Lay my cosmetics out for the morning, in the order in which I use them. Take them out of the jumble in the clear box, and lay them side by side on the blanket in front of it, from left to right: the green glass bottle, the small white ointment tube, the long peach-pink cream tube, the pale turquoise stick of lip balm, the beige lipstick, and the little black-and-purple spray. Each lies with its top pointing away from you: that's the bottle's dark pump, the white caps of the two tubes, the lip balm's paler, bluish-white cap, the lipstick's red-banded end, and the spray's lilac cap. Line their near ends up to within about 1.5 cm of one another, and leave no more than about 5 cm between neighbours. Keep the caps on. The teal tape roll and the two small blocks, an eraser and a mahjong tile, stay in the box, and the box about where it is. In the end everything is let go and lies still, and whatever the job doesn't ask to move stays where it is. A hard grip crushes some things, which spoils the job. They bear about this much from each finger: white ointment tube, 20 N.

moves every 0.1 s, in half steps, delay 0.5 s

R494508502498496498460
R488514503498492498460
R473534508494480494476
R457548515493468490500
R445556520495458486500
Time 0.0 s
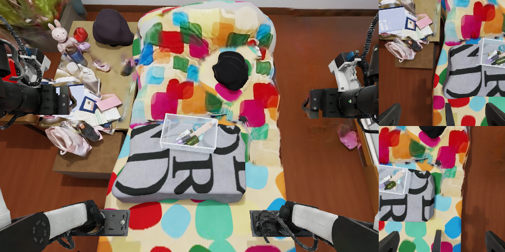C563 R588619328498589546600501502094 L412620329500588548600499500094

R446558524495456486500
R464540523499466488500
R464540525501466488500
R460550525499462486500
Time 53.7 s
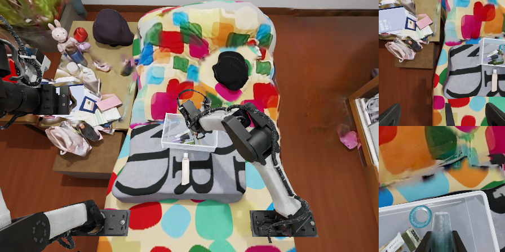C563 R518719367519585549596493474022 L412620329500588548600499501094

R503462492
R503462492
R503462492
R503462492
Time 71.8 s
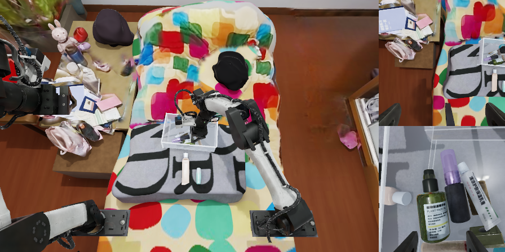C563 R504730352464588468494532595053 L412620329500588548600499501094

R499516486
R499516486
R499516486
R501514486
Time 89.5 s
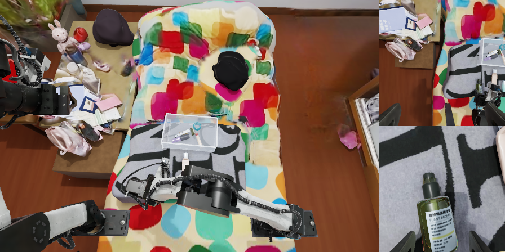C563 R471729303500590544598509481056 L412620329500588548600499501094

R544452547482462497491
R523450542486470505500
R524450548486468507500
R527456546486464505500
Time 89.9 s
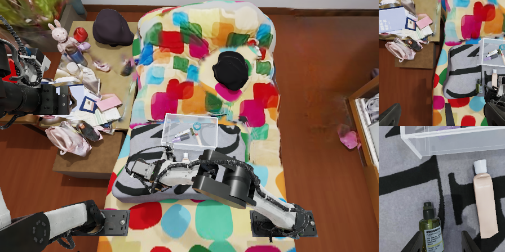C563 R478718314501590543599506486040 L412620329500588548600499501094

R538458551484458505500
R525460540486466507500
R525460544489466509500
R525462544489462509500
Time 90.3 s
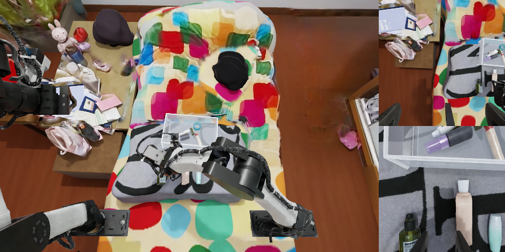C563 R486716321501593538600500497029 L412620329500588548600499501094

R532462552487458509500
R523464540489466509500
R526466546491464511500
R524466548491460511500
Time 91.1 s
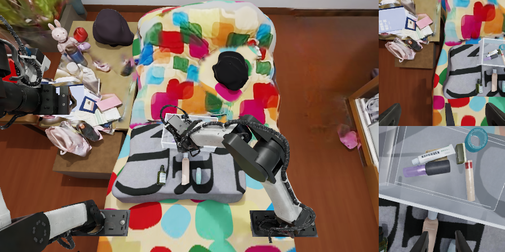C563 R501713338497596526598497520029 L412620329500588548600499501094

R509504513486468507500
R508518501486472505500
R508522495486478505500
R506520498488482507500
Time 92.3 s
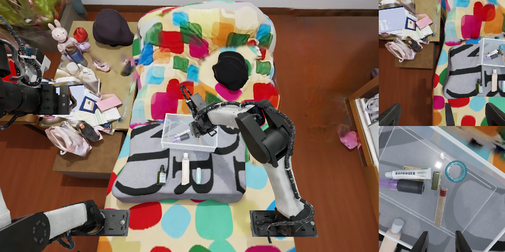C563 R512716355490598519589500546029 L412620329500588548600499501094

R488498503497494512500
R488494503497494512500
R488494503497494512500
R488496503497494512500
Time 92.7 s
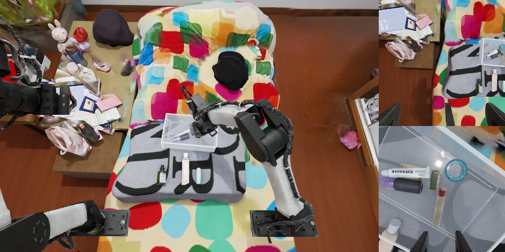C563 R513717354491598517588500548029 L412620329500588548600499501094

R488496503497494512500
R488494503497494512500
R488494503497494512500
R488494503497494512500
R488494503497494512500
R488496503497494512500
R488496503497494510500
R490496503499496508500
R490496503498496506500
R492496501498496506500
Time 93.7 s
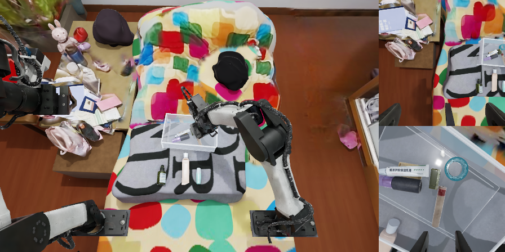C563 R513718354490598516588501548029 L412620329500588548600499501094

R492496503500498506500
R494498500
R494498500
R496498500
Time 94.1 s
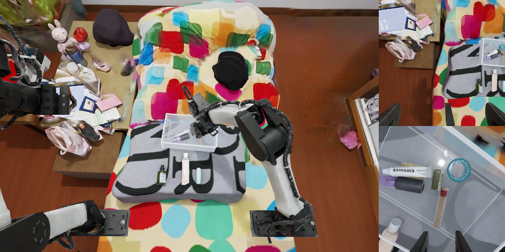C563 R513718354488598515587503549029 L412620329500588548600499501094

R496498498
R496498498
R496498498
R496498498
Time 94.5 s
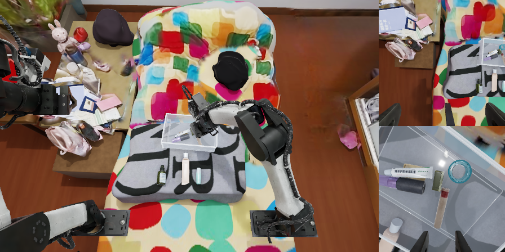C563 R512718355487598516587504549029 L412620329500588548600499501094

R496498498
R496508498
R498516498498498502500
R500528498
R502540496
R502544496
R500542498
R500538498500498500500
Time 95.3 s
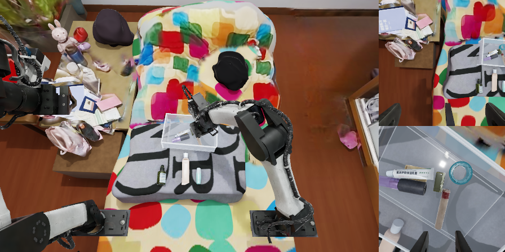C563 R512718355486598516587504550029 L412620329500588548600499501094

R500538500
R500536498
R498536498
R498532500
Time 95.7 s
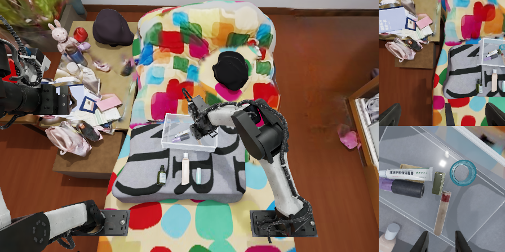C563 R512723355486598515587504550029 L412620329500588548600499501094

R498530500
R496526500
R496524500
R494522502
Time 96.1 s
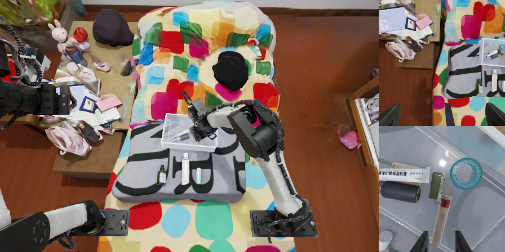C563 R512728355487598515587504550029 L412620329500588548600499501094

R494520502
R494520502
R494516502
R494514502
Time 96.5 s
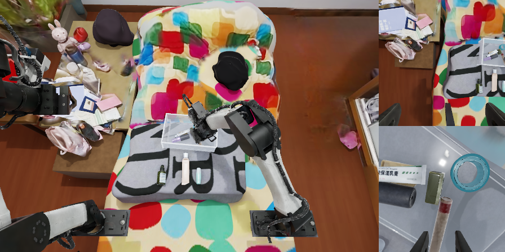C563 R512733354487598514587504550029 L412620329500588548600499501094

R494514502
R494514500
R496514498
R498512496
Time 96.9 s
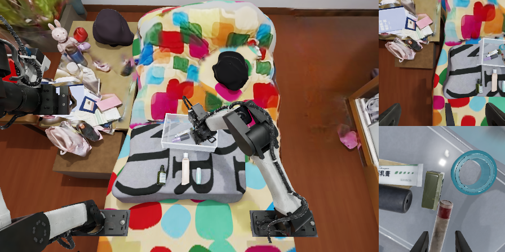C563 R512735354487598514587504550029 L412620329500588548600499501094

R498510496
R498508496
R498508496
R498506496
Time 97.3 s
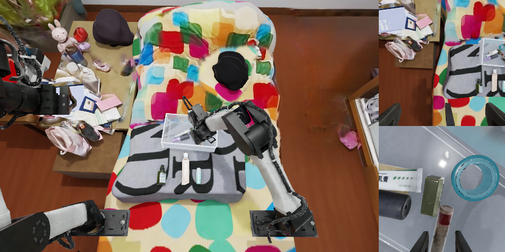C563 R512737355486598515587504550029 L412620329500588548600499501094

R498506496
R498506496
R498504496
R498504496
R498504496
R498504496
R498504496
R498504498
hold
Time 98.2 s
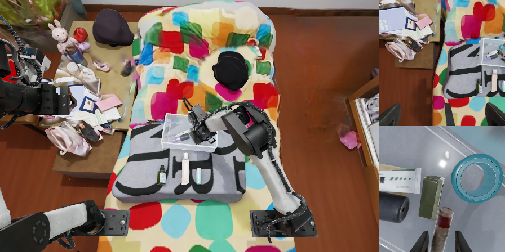C563 R512738355486598515587504550029 L412620329500588548600499501094

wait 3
R500500498500500498495
R500500498500500498495
R502500498498500498493
R504500498498502498493
R504500498498502498493
R504500496498500498493
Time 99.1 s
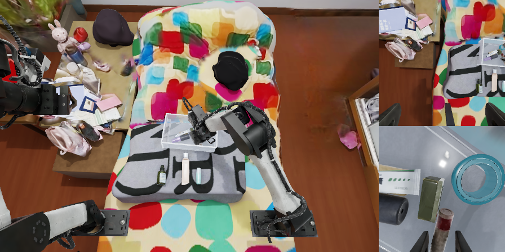C563 R512738355486598515587504550028 L412620329500588548600499501094

R504500496498500498493
R504500496498500498494
R504500496498500498495
R504500494498500498495
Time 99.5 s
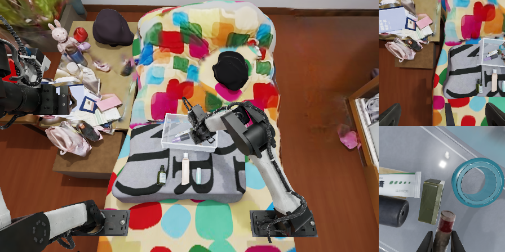C563 R511738355486598516587504550019 L412620329500588548600499501094

R504498496498500498506
R504496498
R504494498
R502492496
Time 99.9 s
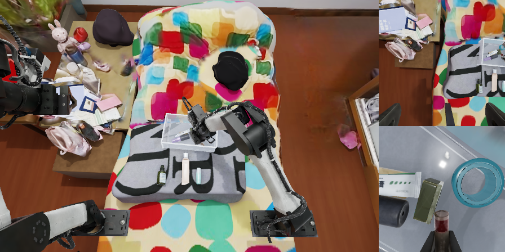C563 R511738355486598516587504550014 L412620329500588548600499501094

R502488496
R502486496
R504482498
R504476498
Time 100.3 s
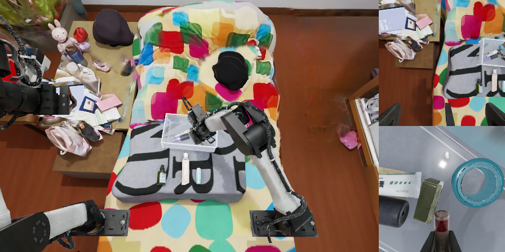C563 R511738355486598516587504550014 L412620329500588548600499501094

R504466496
R504454496
R504432494
R503410492500502500500
R501380492502504502500
R503364488502506502500
R510352469502512500500
R514350449498516498500
R524358418496526494500
R529366400495534492500
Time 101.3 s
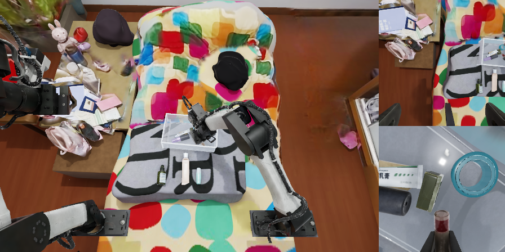C563 R512734354487598514587504550014 L412620329500588548600499501094

R538408391495538490500
R544444394497542488500
R547474400497544488500
R541484431499536490500
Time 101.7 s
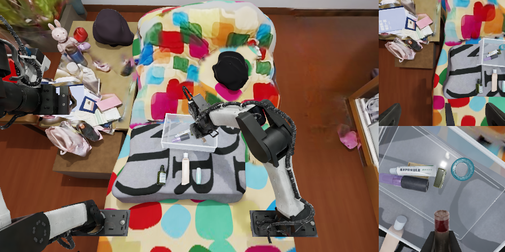C563 R512714352485598516588505548014 L412620329500588548600499501094

R534498441503534492500
R530512448508534495500
R530524442510534495500
R523536452512532497500
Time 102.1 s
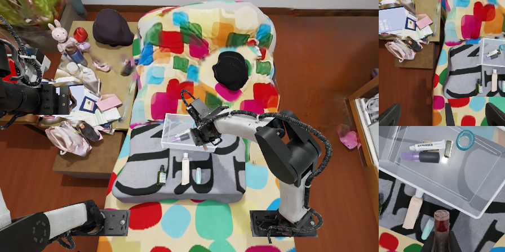C563 R513701336489598514593505537014 L412620329500588548600499501094

R512540471516530501500
R505534488518528503500
R507550489516524503500
R509568487514522499500
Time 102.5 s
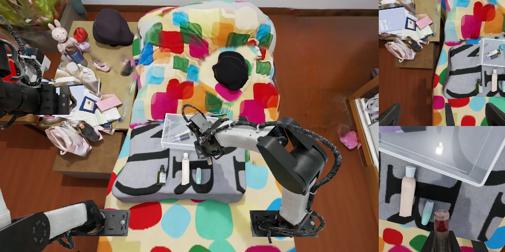C563 R519706323497599510597501525014 L412620329500588548600499501094

R513556491512518497500
R512554495510516499500
R506548502512514501500
R506540504512512501500
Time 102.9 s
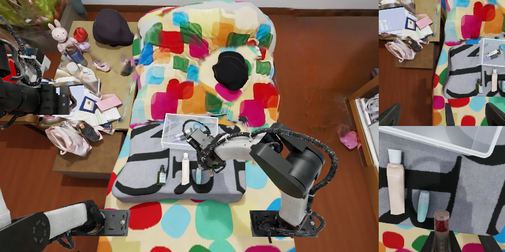C563 R520713315499599511599500515014 L412620329500588548600499501094

R510540501510510497500
R512534501510510497500
R510530503510510497500
R510528503510508497500
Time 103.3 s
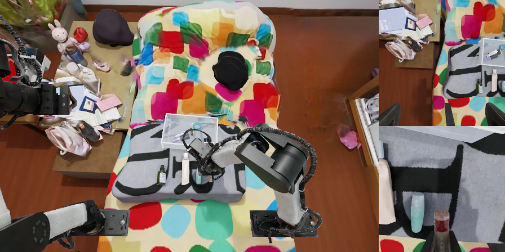C563 R521723313500599512599499510014 L412620329500588548600499501094

R512524503510508497500
R512520505510506497500
R512514503510506497500
R512512503510506495500
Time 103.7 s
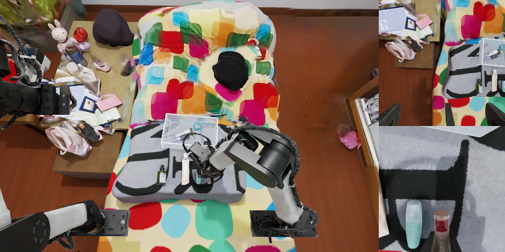C563 R521730312499599513600500508014 L412620329500588548600499501094

R514514501508506495500
R516512501508506493500
R516508503508508495500
R514504505508508495500
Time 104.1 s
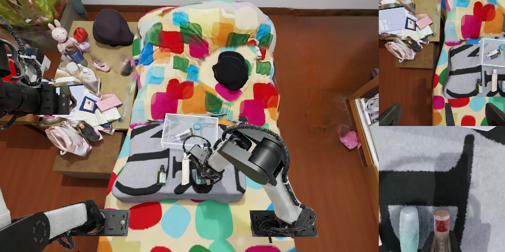C563 R520734312499599513600500507014 L412620329500588548600499501094

R512502505508506495500
R514502503508506495500
R514502505508506495500
R514502505508506495500
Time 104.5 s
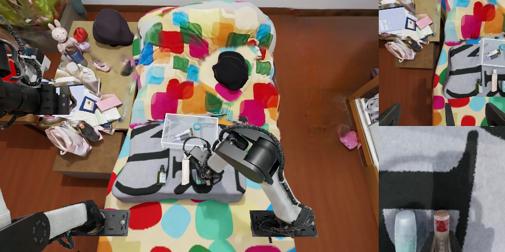C563 R521736312499599513600500508014 L412620329500588548600499501094

R514500503508506495500
R514500503508506495500
R514498503508506495500
R514498503508506493500
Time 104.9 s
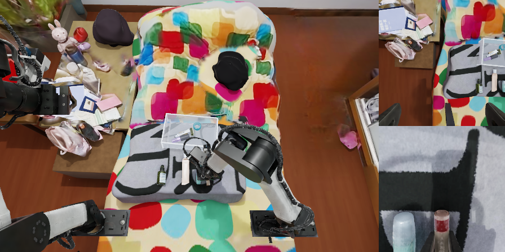C563 R520737312499599514600500507014 L412620329500588548600499501094

R516498503506506494500
R516498503506506494500
R514498503508506495500
R514498503508506495500
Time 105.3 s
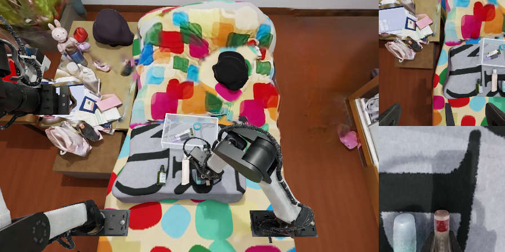C563 R520737312498599514600501507014 L412620329500588548600499501094

R514498503508506495500
R516498503506506494500
R516498503506506494500
R516498503506506494500
R514498503508506495500
R514498503508506495500
R514498503508506495500
R516498503506506494500
R516498503506506494500
R514500501506506496500
R512498501506506496500
R512498501504504496500
R514500499504504496500
R512500499504504496500
R512500499504504496500
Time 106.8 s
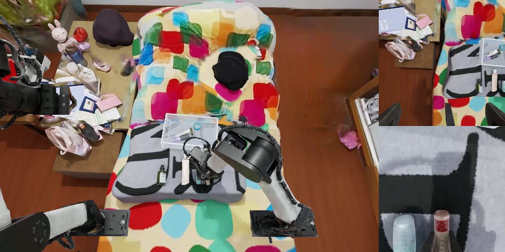C563 R520737312499599515600500507014 L412620329500588548600499501094

R512500499504504496500
R512500499504504496500
R512500499504504496514
R512500499504504496505
R512500499504504496500
R512500499504504496495
R510500497
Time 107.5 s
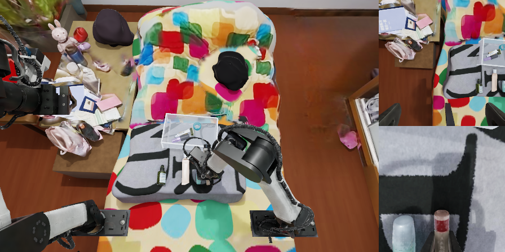C563 R521737312499599515600500506014 L412620329500588548600499501094

R506498500
hold
R502498500500500500513
R500498500500500500513
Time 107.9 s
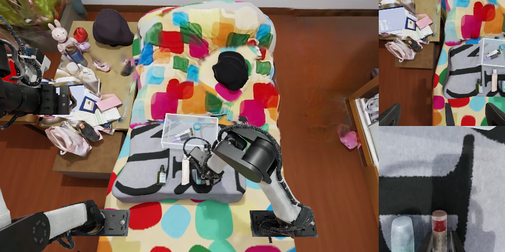C563 R521737312500599516600499505019 L412620329500588548600499501094

R500498500500500500507
hold
hold
hold
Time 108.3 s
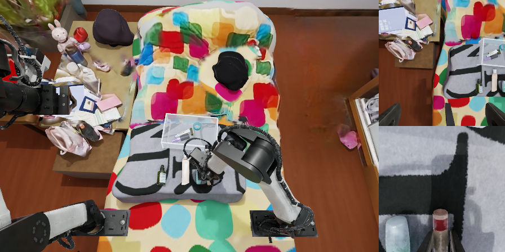C563 R522737312501599517600498504022 L412620329500588548600499501094

R498480502
R498464502
R498422502500498502500
R496384504
R485368515496482504508
R480376522490466505508
R479412520486452501506
R476434522482444503500
